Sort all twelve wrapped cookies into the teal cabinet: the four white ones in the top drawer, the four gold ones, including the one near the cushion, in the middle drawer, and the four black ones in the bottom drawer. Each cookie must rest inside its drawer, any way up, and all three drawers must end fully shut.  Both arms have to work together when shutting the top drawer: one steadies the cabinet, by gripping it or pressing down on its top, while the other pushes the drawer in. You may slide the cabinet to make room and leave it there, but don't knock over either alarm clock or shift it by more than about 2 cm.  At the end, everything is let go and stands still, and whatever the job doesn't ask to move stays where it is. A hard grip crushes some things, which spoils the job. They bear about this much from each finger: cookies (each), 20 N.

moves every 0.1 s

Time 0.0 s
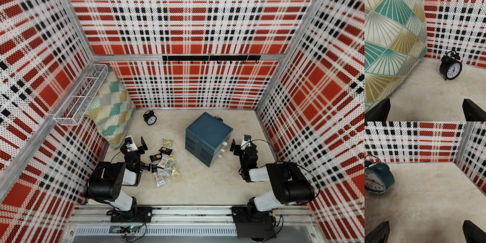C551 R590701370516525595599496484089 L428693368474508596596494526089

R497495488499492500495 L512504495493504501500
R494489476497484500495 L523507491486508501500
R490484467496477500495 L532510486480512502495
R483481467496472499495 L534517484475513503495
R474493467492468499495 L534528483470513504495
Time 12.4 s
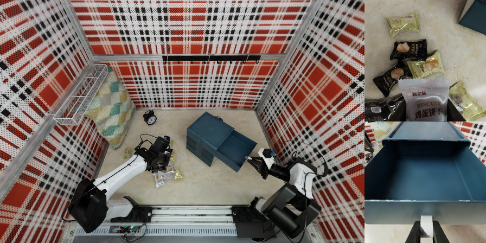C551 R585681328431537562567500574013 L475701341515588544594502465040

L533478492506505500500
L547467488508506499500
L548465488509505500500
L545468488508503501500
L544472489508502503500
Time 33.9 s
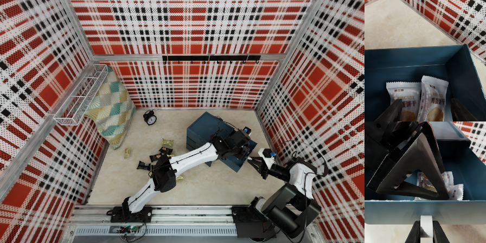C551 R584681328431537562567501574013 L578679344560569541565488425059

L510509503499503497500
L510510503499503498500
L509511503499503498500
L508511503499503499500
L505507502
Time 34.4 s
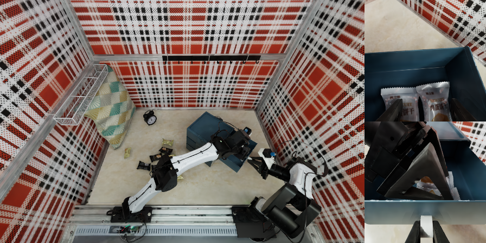C551 R584681328431537562567501574013 L579681345562568539563487423058

L503503500
L502500499
L501499498
hold
hold
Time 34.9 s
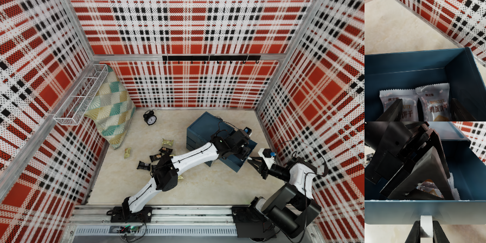C551 R584681328431537562567501574013 L580681345563568538562486423058

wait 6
L495484495500499499500
L491466491
L482451482501499498500
L474440475502499497500
L463449470502500499500
L455456471501502500500
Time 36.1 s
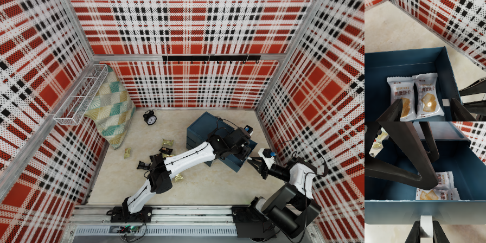C551 R584681328431537562567501574013 L574669338564567538561487422058

L453468477501502501500
L453479480501504502500
L453487481501505503500
L453489482501506503500
L453487484501506502500
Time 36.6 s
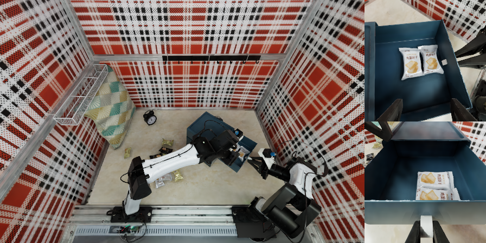C551 R584681328431537562567501574013 L557665330561571534557490419058

L452485485501506501500
L452488484501507502500
L451495484500507503500
L451503485500508504500
L451509486500508505500
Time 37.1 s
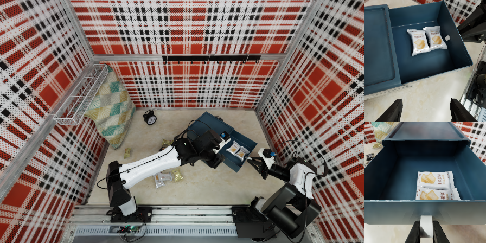C551 R584681328431537562567501574013 L540663325561573531552493415058

L452515489500508505500
L454517490500508504500
L455519491500508504500
L457519492500509503500
L459519493500509502500
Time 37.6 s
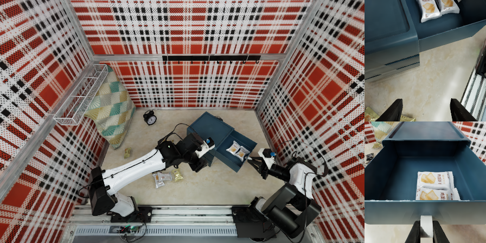C551 R584681328431537562567501574013 L524671324557578526546495412058

L461519493501509502500
L462520493501509501500
L462520492501510501500
L462520492501510501500
L463520492501510501500
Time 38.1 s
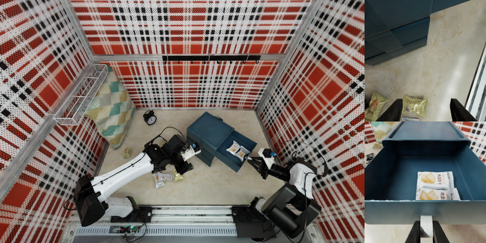C551 R584681328431537562567501574013 L506682324554582521540497408058

L463521491501510502500
L463522490500510502500
L462523489500510502500
L461525488500511502500
L461526486499511503500
